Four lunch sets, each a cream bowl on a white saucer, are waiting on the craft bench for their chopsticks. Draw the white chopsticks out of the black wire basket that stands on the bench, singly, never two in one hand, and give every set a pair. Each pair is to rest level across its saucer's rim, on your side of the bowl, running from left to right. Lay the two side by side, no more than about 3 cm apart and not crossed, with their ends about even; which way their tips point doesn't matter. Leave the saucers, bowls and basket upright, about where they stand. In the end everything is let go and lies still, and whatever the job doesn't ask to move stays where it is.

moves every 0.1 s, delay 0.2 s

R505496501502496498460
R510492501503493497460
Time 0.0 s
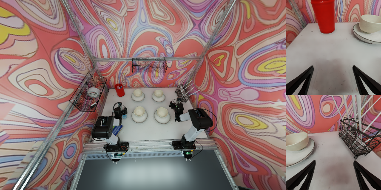C549 R592699396519525595598500481093 L436708377492543590600502508093

R516485501506488494460
R515477501509484492476
R515468501513479490486
R514462500516475488500
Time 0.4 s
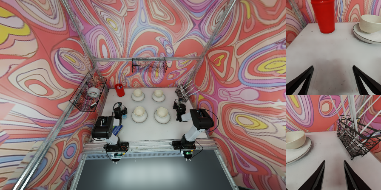C549 R599700396514524596599496486033 L436708377492543590600502508093

R513458498518472486500
R511457496519470484500
R507457496519469482500
R507457498520469482500
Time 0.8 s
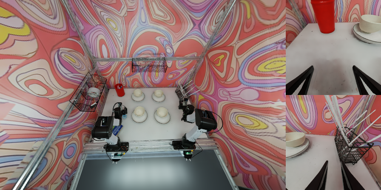C549 R610693394499513599599488503031 L436708377492543590600502508093

R503462499518470482500
R501469498515472482500
R496473499513475483500
R494476500512477483500
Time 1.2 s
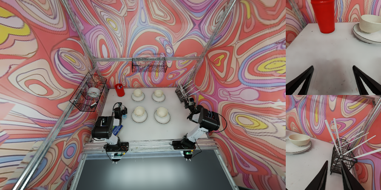C549 R616682393476498597593471522031 L436708377492543590600502508093

R492481503511481485500
R492484505510484486500
R490486510508487488500
R489487515507489489500
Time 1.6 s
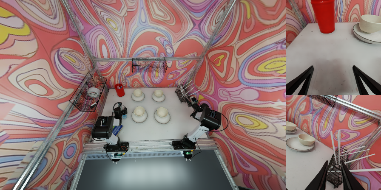C549 R616676394459493591583456534031 L436708377492543590600502508093

R488490519505492492500
R487496521502495495500
R489502516500497499500
R495504510
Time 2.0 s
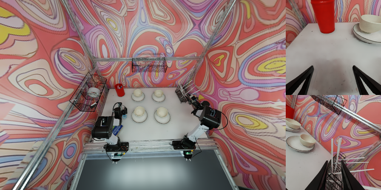C549 R614671397449490586574444537031 L436708377492543590600502508093

R501505507
R502502506
R502501506
R502501506
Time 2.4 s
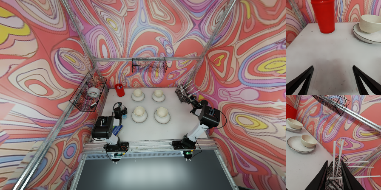C549 R611672399447490584573443539031 L436708377492543590600502508093

R501501506
R502501506
R502501506
R502501506
R501501506
R501501506
R501500505
R501500504
R501500504
R501500504
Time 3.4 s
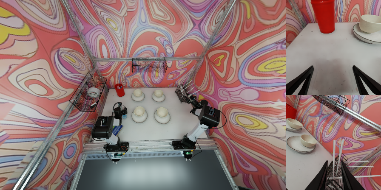C549 R611672399447490584573443539031 L436708377492543590600502508093

R501500504
R501500504
R500500504
R500500503
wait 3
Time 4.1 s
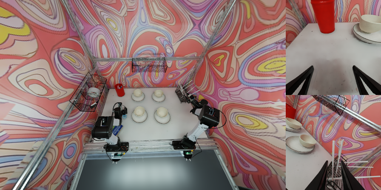C549 R612672400448490585573443538031 L436708377492543590600502508093

hold
R493500509
R487499517
R487498516
R490499515499500500500
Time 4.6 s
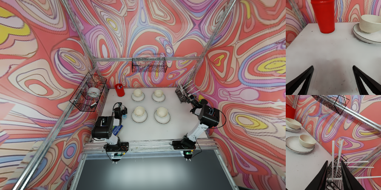C549 R610672402447490584573444539031 L436708377492543590600502508093

R494499513
R494499514
R493500512499501501500
R494501510
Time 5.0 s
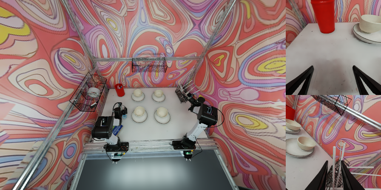C549 R606671407447490584573444540031 L436708377492543590600502508093

R496501508
R496499508
R496498507
R496498507
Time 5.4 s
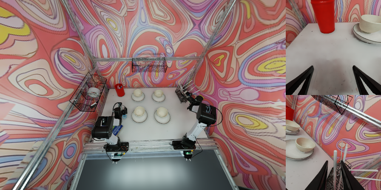C549 R604671410447491584574445540031 L436708377492543590600502508093

R497500505
R499501503
hold
hold
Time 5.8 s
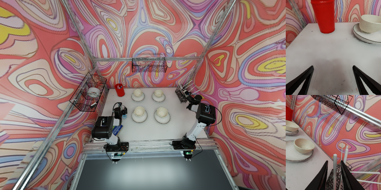C549 R602670412447491585574446540031 L436708377492543590600502508093

hold
hold
R500499500500500499469 L502490506499500500460
R500499500500500500469 L505480513499501499460
R500499500500500500488 L506469518498501499460
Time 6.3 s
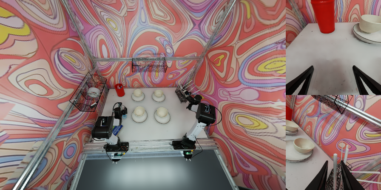C549 R602671412448491585574445540022 L436709377492543590600502508083

R500499500500500500494 L507463518499501499476
R499489500500500500494 L508470512497501499486
R498478501499500500494 L507480506495500499500
R494462503 L506486503494500499500
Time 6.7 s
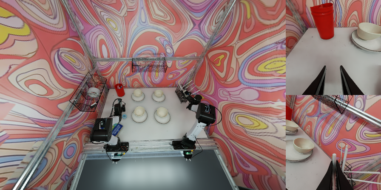C549 R603671412448491585574445540007 L437698384493543590600501507030

R491447502499500499494 L504484504495500499500
R486435500500500497494 L503480505496500499500
R483434498500500496494 L504477505
R479443494497500496494 L505476504498500499500
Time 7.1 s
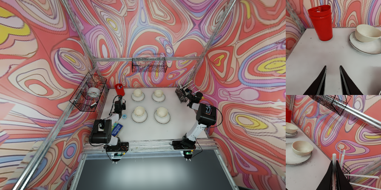C549 R601659414447493585573445541007 L438695386494548587600501506030

R476452492495500496494 L506476504498500499500
R471460488494499496494 L505476504498500500500
R466463484495498494494 L504475504498500500500
R459468480496497493494 L504475503498499500500
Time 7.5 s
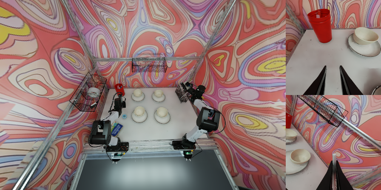C549 R593641414446495584570442542007 L440689388495551586600500505030

R455472476497496491494 L504474503498499500500
R446480471497495489494 L504474502498499500500
R439486468497494488494 L504474502498500499500
R434498464494494487494 L503474501
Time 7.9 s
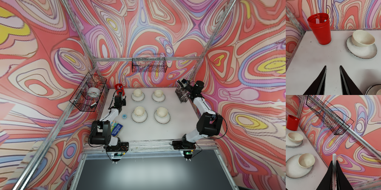C549 R578633408441502581562438548007 L441684390495554584600500505030

R433506462492494486494 L504475501498500499500
R436516463487496487494 L505475501
R438521465484497487494 L506474501498500499500
R439524467480498487494 L506476501497500500500
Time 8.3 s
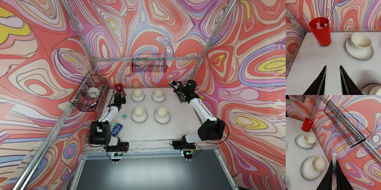C549 R553635397433517573548435559007 L441678391496555583600500505030

R441525468478498486494 L505477501497500500500
R441527469477499485494 L505477502496500500500
R442534470474500484494 L505477502495499500500
R444540466474501482494 L506474503494499499500
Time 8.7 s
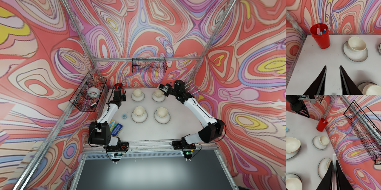C549 R532639387432535564536440572007 L443670392497556583600499505030

R447540464476501482494 L506472502494500499500
R451541461479502481494 L505468500494500500500
R453541460481502481494 L505467498494500500500
R455544461485503481494 L505486496494500500500
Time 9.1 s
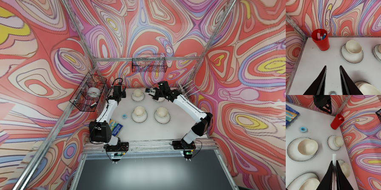C549 R506651374438563547519454586007 L444658395497558581600498505030

R456546461487503482494 L503506494495500500500
R459549462490503483494 L501517493494499500500
R460550464492503484494 L501515495496499500500
R463551466495503486494 L501505497
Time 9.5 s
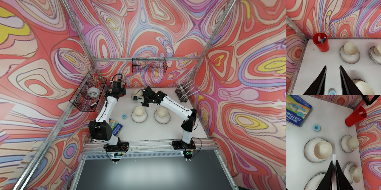C549 R487665359451579536507462592007 L445655395498561579600498504030

R464551468496503487494 L501503499
R469550470498503489494
R471547473499503491494
R477545477500504493494
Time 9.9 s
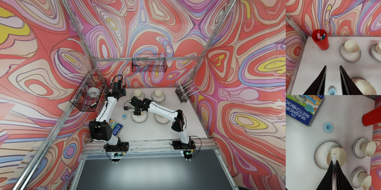C549 R475681348462587532500465594007 L445656394498562579600498505030

R479542481501504495494
R483539488501503497494
R484537493501503499494
R489534504501503500494
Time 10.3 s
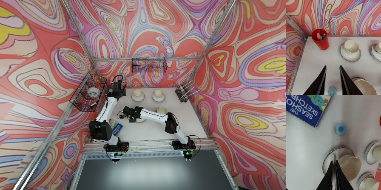C549 R468697339472591532496466594007 L446656394498562578600498505030

R494533511501503501494
R498531516 L500498500
R500529519 L500498500
R499523518
